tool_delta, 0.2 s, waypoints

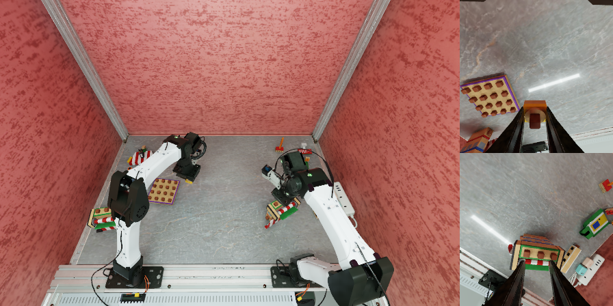R 200 701 372, -10 94 32, 71 -16 69, 37. L -170 785 490, 2 100 4, 94 0 -34, 30. Camera 893, 1 77 63, 100 -1 0

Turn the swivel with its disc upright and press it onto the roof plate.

R500500500500500500500 L471478486501504490488
